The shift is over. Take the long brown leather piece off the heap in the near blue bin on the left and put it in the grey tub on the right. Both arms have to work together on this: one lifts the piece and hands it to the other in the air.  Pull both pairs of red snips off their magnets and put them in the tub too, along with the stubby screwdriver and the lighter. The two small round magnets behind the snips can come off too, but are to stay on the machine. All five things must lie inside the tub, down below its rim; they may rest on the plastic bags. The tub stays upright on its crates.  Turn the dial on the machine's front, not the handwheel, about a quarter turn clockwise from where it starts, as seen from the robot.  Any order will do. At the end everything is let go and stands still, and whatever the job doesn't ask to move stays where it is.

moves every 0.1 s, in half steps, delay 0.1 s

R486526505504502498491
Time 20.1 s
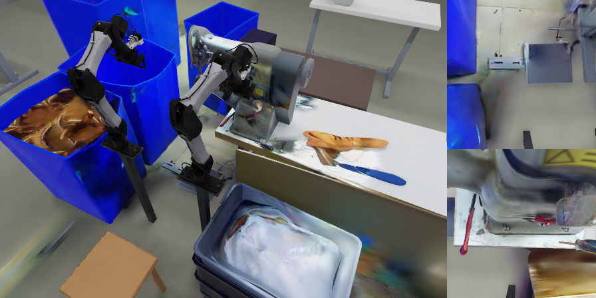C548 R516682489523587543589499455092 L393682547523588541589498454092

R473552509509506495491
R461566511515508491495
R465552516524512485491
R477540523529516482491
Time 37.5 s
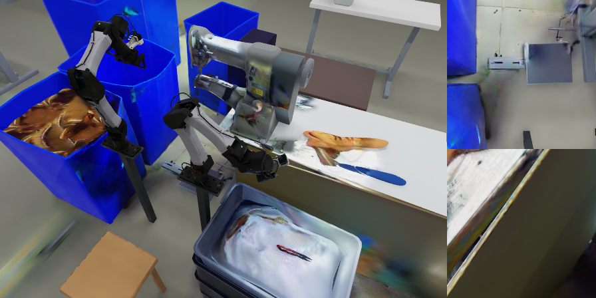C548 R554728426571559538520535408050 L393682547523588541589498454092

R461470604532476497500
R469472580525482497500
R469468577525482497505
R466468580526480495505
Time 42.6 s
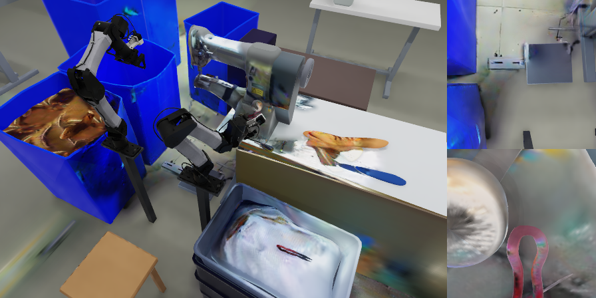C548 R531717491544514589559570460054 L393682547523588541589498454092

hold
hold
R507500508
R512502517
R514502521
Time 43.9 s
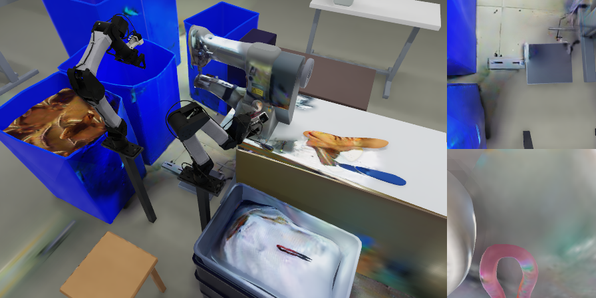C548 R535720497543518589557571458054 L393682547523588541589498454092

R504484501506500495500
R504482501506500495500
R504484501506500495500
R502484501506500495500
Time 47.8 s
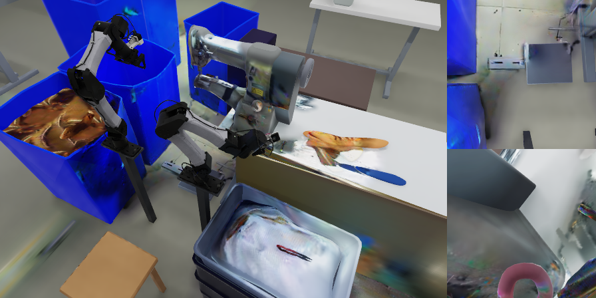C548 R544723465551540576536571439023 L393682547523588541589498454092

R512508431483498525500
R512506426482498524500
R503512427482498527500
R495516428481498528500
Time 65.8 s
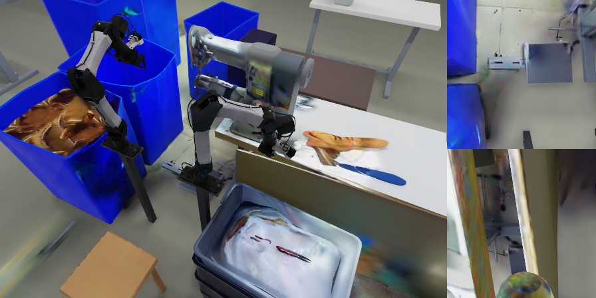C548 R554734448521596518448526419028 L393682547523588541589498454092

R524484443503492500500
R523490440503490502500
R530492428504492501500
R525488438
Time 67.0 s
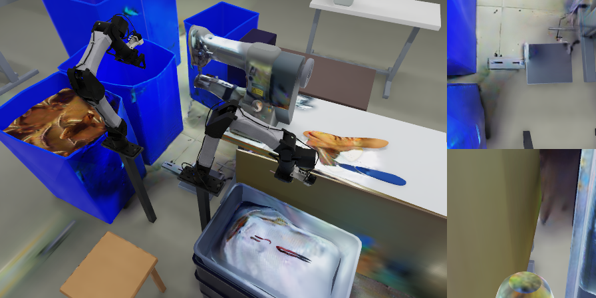C548 R568737416520596519451527417028 L393682547523588541589498454092

R518492441504496501500
R518492441506494502500
R527494425506494502500
R518494438506498502500
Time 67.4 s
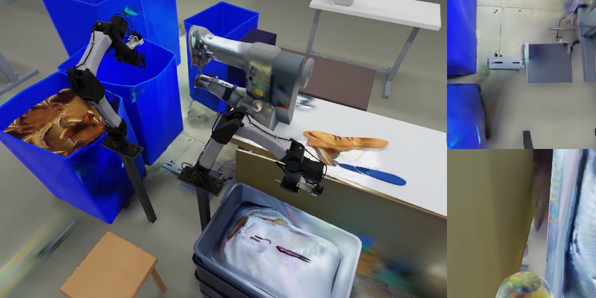C548 R572738405520596519452527416028 L393682547523588541589498454092

R511500440505496504500
R511502443506496505500
R519504429508496503500
R511504440506498502500
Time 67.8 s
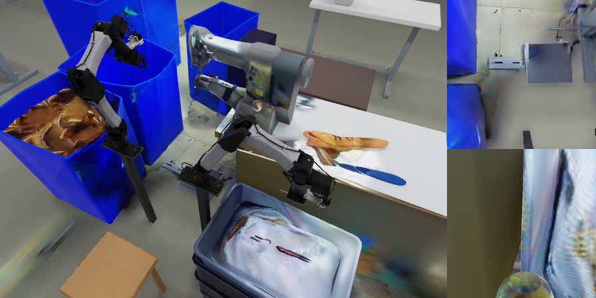C548 R577740394519596519453526416028 L393682547523588541589498454092

R504512442506498505500
R504516445506496505500
R514522433508496503500
R503518447508498503500
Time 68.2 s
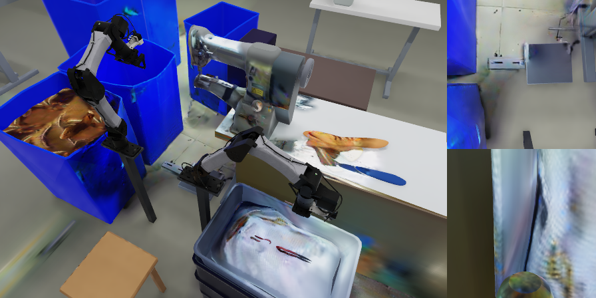C548 R580744383519596520454526415028 L393682547523588541589498454092

R495528451508498506500
R493536457508498506500
R499548449508496503500
R493540460508498503500
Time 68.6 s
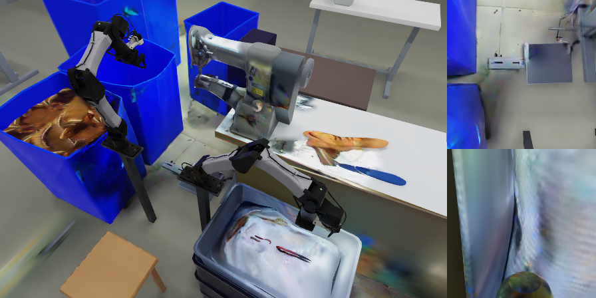C548 R582751375517596520455526415028 L393682547523588541589498454092

R487546465508500503500
R488548466506498502500
R495558461
R500550464
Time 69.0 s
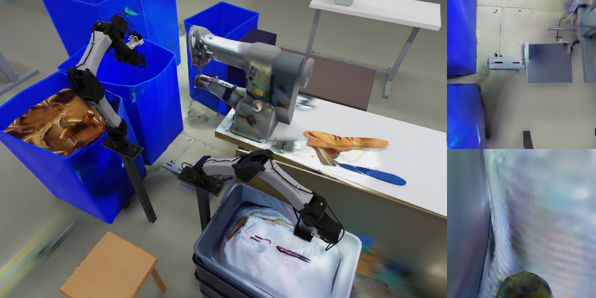C548 R579760370514596523455526415028 L393682547523588541589498454092

R500550467
R503540470
R506536472
R505538474
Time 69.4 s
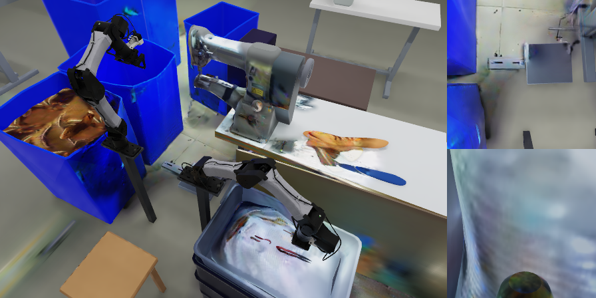C548 R579769367513596523455527415028 L393682547523588541589498454092

R501528478
R503522482
R504514485
R504514488
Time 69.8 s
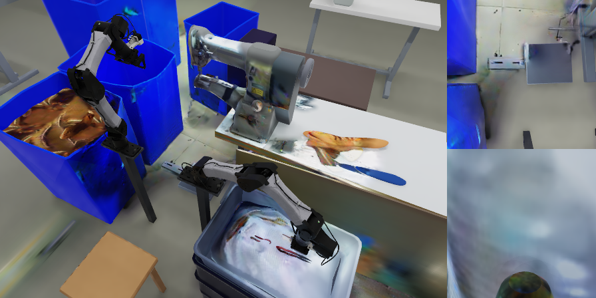C548 R579773365514596523456526414028 L393682547523588541589498454092

R502520491
R498524493
R496526495507502500500
R495524496507502500500
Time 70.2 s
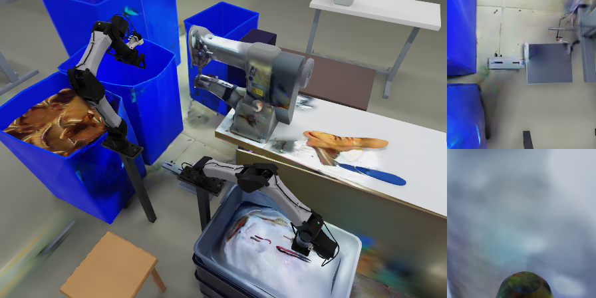C548 R580776364515596522456526414028 L393682547523588541589498454092

R495516496506502499500
R498504493
R498502493
R496502495
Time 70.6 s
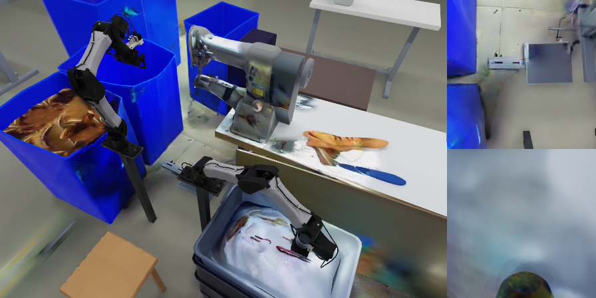C548 R579777365514596523456527414028 L393682547523588541589498454092

R496502495
R495502496506504499500
R495502496
R495502496
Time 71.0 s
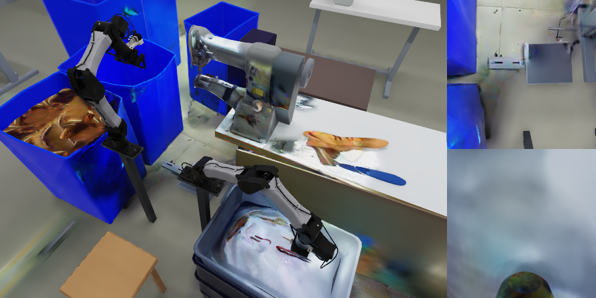C548 R579777364516596523456528415028 L393682547523588541589498454092

R496502499
hold
hold
hold
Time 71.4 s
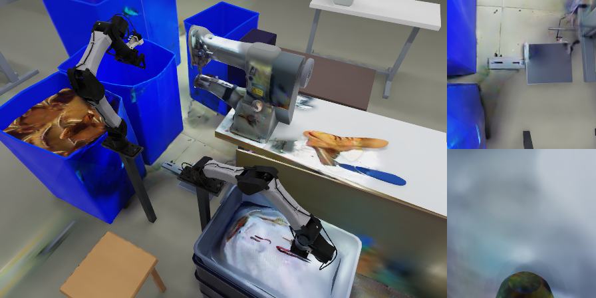C548 R579778364516596524455529415028 L393682547523588541589498454092

hold
R499500502500500503514
R499500502500500503510
R499500502500500503506
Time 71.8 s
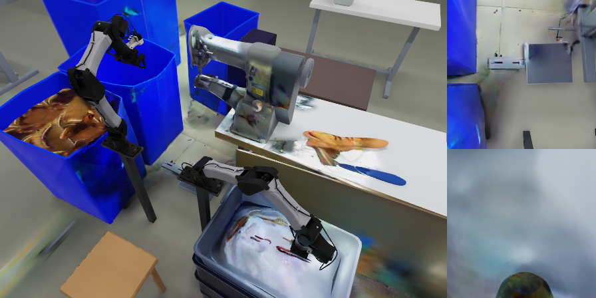C548 R579777364516596524455529415039 L393682547523588541589498454092

R496502502
hold
hold
hold
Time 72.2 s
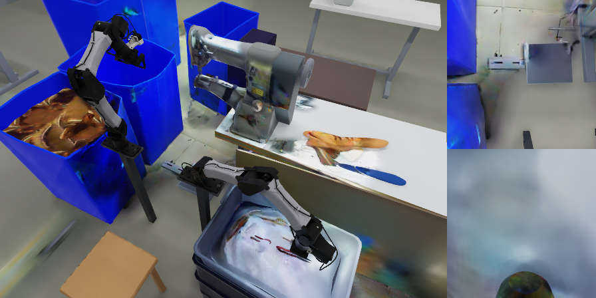C548 R579778364515596525455529415038 L393682547523588541589498454092

R501454508497494498500
R502406517496488495500
R506364538497474488500
R511326551494462478500
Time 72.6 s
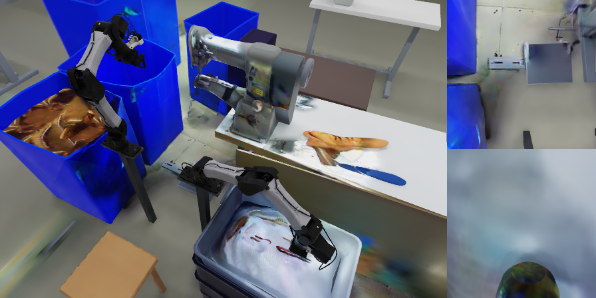C548 R577775366512595528457530415038 L393682547523588541589498454092

R521342541492466474500
R518350562495460471500
R508372582498456473500
R496396598503454477500
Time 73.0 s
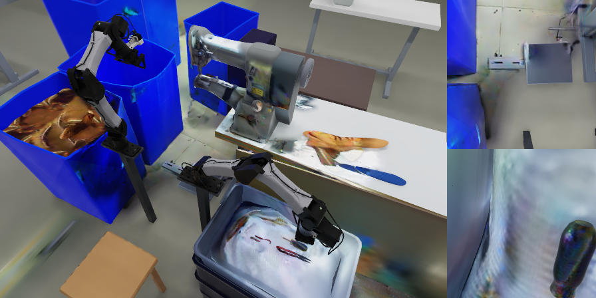C548 R579755372518595526475530408038 L393682547523588541589498454092

R498402602499454474500
R500406596499458472500
R498418592498460470500
R502426590497462468500
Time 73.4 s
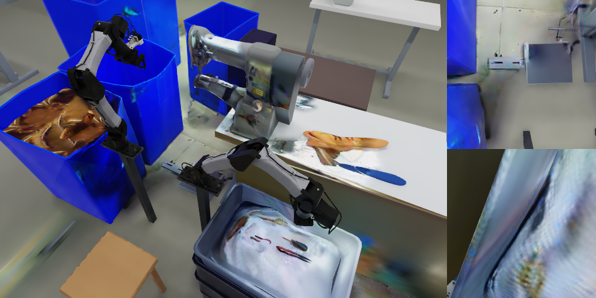C548 R576746386516593532496533406038 L393682547523588541589498454092

R503432591496462466500
R508438592495462464500
R509440593495462464500
R507444593496464462500
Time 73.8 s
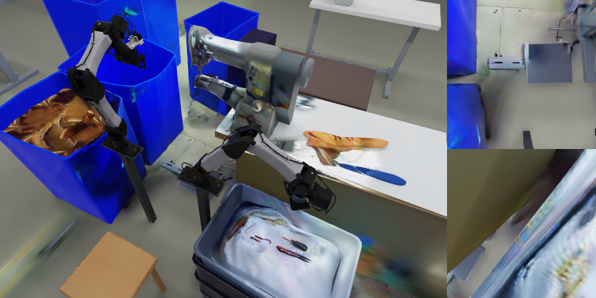C548 R573742401516592535514533407038 L393682547523588541589498454092

R510450569496472466500
R509454570498472466500
R510454573497472465500
R500456588498468466500
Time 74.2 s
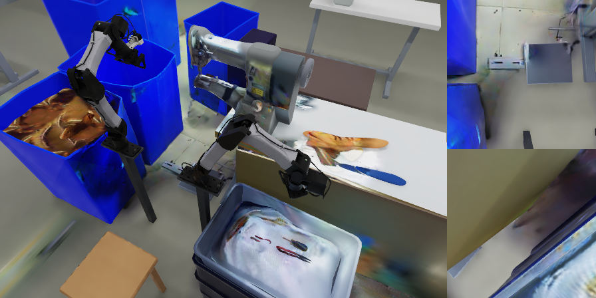C548 R571740411518591537529531409038 L393682547523588541589498454092

R506454578498472466500
R509454577500472464500
R505456579500472464500
R499458590501470466500
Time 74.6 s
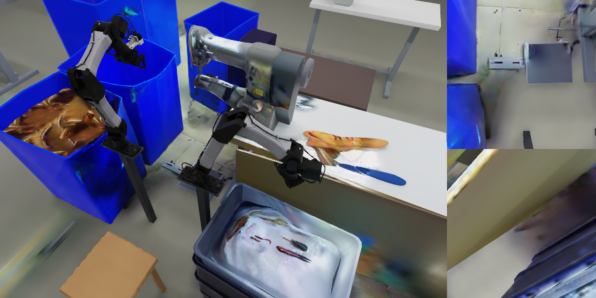C548 R569738423519590539543529414038 L393682547523588541589498454092

R503458578502474468500
R505456579500472467500
R503458581501472466500
R498460592501468466500
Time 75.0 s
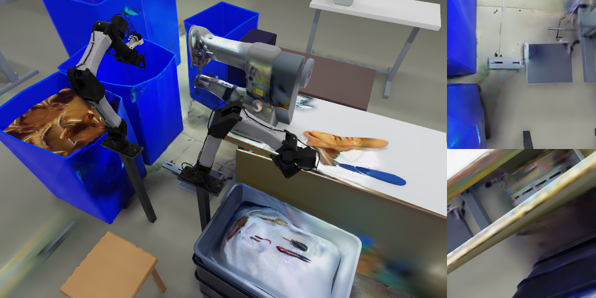C548 R567737435519589542555526421038 L393682547523588541589498454092

R500460578503474467500
R503462578504474468500
R505464582506472466500
R502466592504468465500
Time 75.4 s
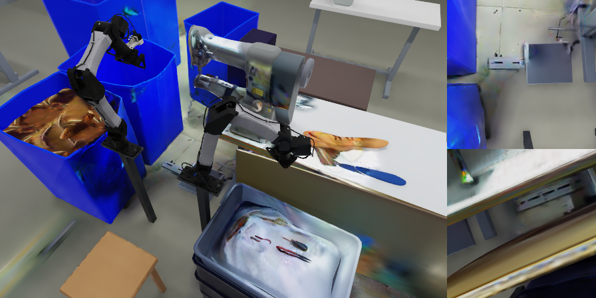C548 R564736447518588544566522429038 L393682547523588541589498454092

R503464578504474468500
R512472577506472466500
R520482576507472465500
R521492584507468465500
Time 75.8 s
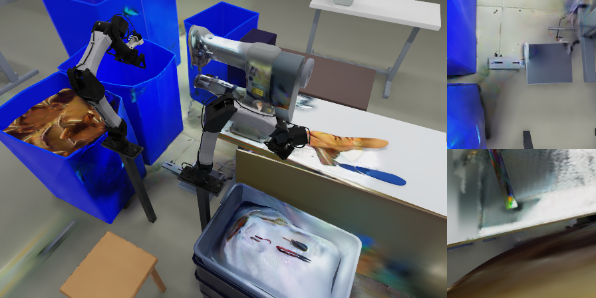C548 R564736458518587546577517438038 L393682547523588541589498454092

R518490569506474469500
R523500555506478472500
R527510544507482478500
R527518541506482479500
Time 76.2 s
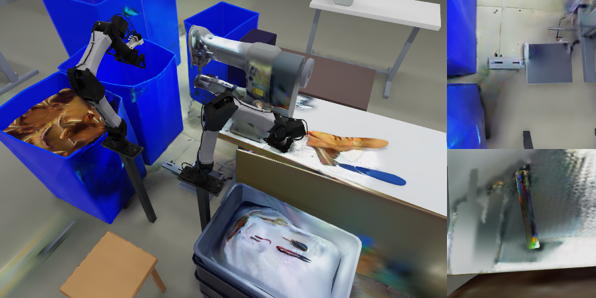C548 R565737467520585548585510448038 L393682547523588541589498454092

R524516541506482482500
R521506541507482480500
R520500536507484480500
R522496534507486480500
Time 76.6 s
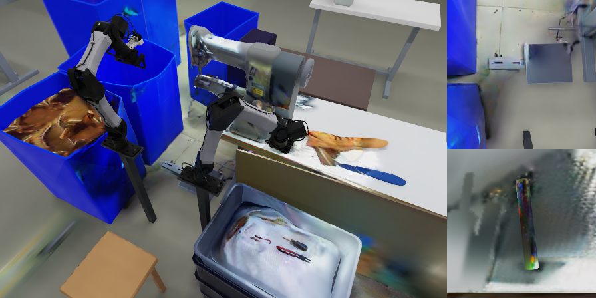C548 R566742470518585549588508453038 L393682547523588541589498454092

R520496533507486480500
R520494533509488482500
R520494533509488482500
R518490529508490483500
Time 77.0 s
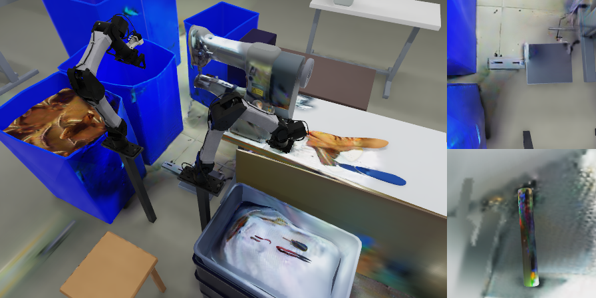C548 R567744472518585549589507456038 L393682547523588541589498454092

R515488527508490483500
R515484524509492485500
R515482519508492486500
R513484520508494486500
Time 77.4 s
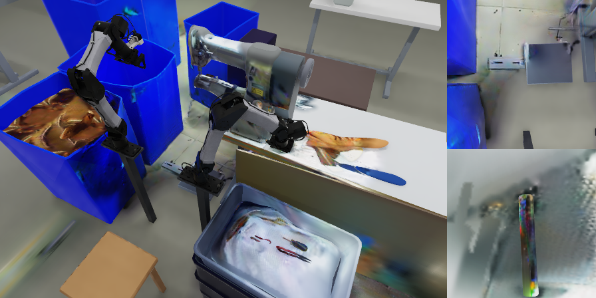C548 R568745473519585550590506457038 L393682547523588541589498454092

R513482520508494486500
R512484517507494488500
R506486512506496492500
R504490505504498495500
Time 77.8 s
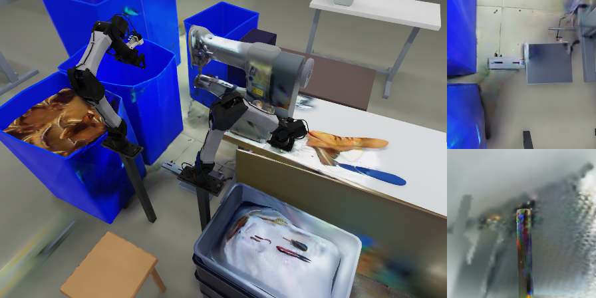C548 R569744475521583552591503459038 L393682547523588541589498454092

R499494502
R497496500
R497496498
R498494499
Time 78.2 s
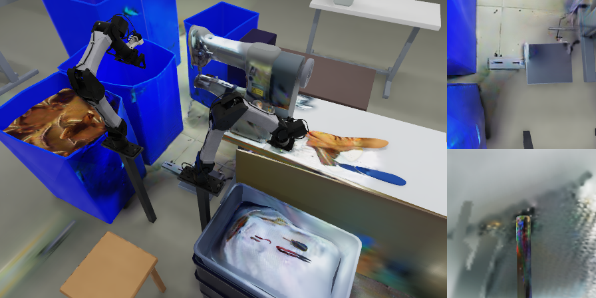C548 R570744475521582553591503460038 L393682547523588541589498454092

R498494499
R498494499
R498494499
R498494499
R498494499
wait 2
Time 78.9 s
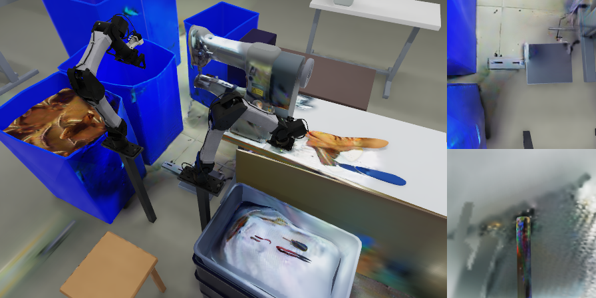C548 R570743475522582554591502460038 L393682547523588541589498454092

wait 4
R506520512
R511534521
R516544528500498500500
R521552526
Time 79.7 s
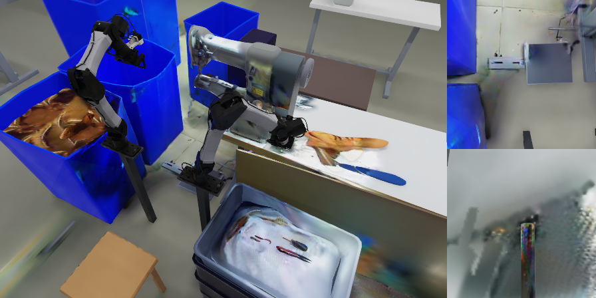C548 R570743478522581554592501462038 L393682547523588541589498454092

R519558515
R518554509498504503500
R518548506499506502500
R515546504498506503500
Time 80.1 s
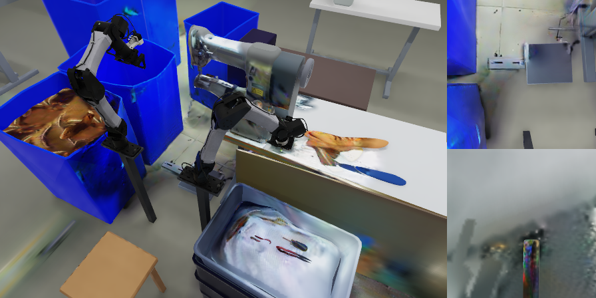C548 R571747481521581555593501463038 L393682547523588541589498454092

R512546501498506503500
R512548501498506503500
R510550500496504505500
R510550500496504505500
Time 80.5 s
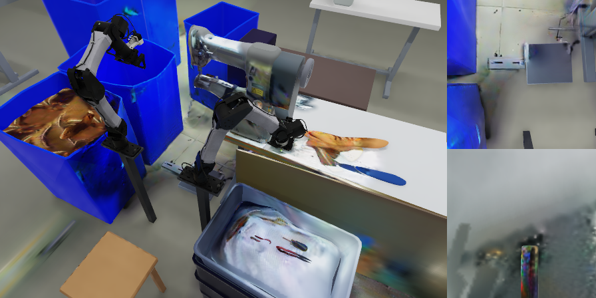C548 R571749481522581555593501463038 L393682547523588541589498454092

R510542497496504505500
R510536497498504503500
R510532497498504503500
R508532496498504503500
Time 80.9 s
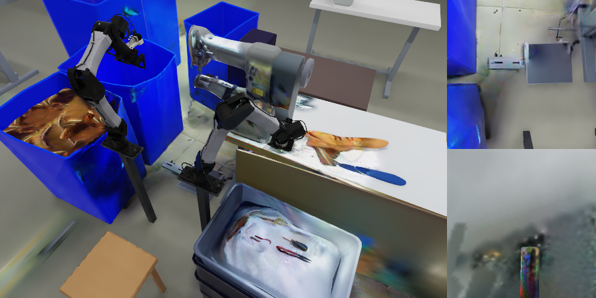C548 R571751482522581555593501463038 L393682547523588541589498454092

R508532496496504505500
R507534498496504505500
R505528496496504505500
R507514498
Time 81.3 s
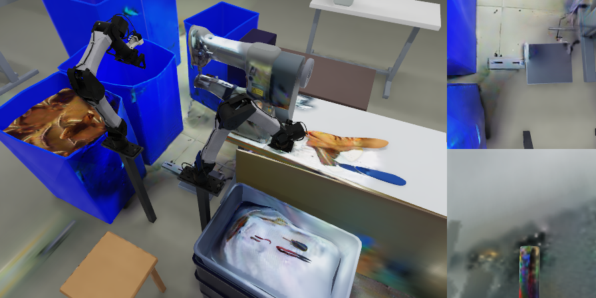C548 R571755481520582554592503462038 L393682547523588541589498454092

R508502499
R506500499
hold
hold
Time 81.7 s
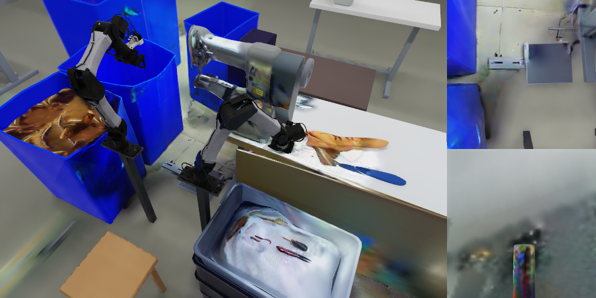C548 R572755481521582554592502461038 L393682547523588541589498454092

hold
R503500500500500500494
R503500500500500500494
R500500500500500500488
R500500500500500500488
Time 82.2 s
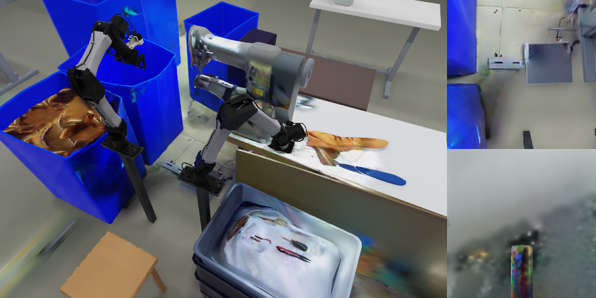C548 R572755481521582554592502461029 L393682547523588541589498454092

R500500500500500500488
R500500500500500500488
R500500500500500500489
R500500500498500499492
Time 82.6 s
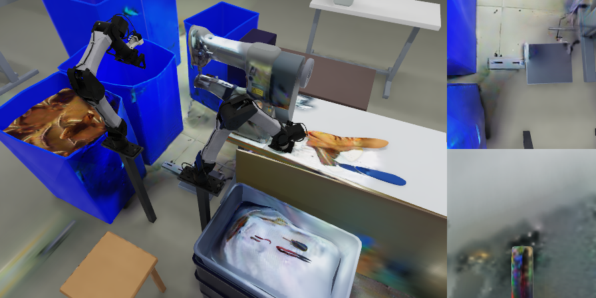C548 R572755481521582554592502461011 L393682547523588541589498454092

R498500499498500499493
R498500499500500500495
R498500499500500500495
R493458480500504500504
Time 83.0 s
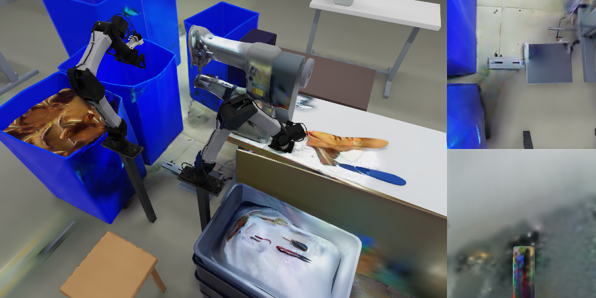C548 R572755481521582554592502461011 L393682547523588541589498454092

R486416462500510500500
R479388436500524500500
R475362415501538496500
R473378406502544497500
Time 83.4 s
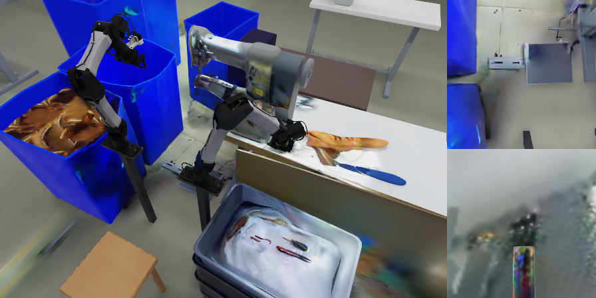C548 R572744475527582551588500453011 L393682547523588541589498454092

R461418407502544504500
R458460420503538510500
R455482417501538511500
R457484414502538507500
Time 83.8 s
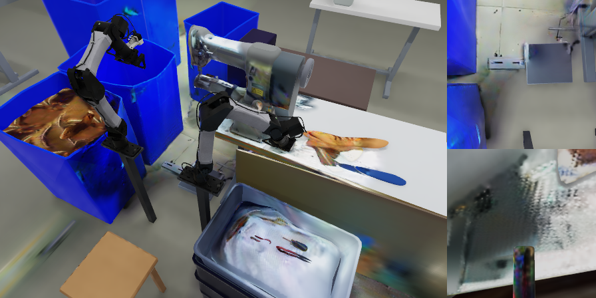C548 R569734462537582544577500436011 L393682547523588541589498454092

R462480415503536502500
R466480413503536500500
R467488414503534500500
R466494413501534498500
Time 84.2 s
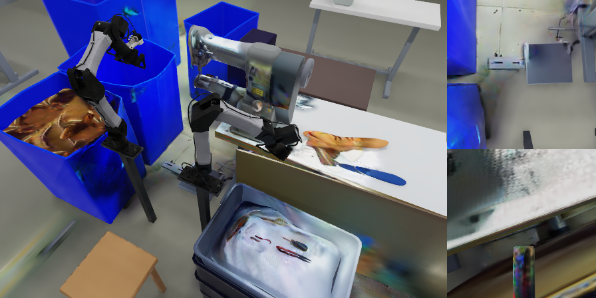C548 R565733448543582537563501423011 L393682547523588541589498454092

R466498413501534498500
R469496413501534496500
R473492414502534494500
R476492413502534491500
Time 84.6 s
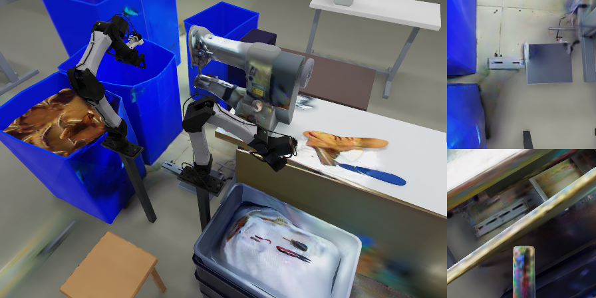C548 R560736434546584528548503412011 L393682547523588541589498454092

R479492413500534490500
R480492414500534490500
R480494414499534489500
R481496413499534489500
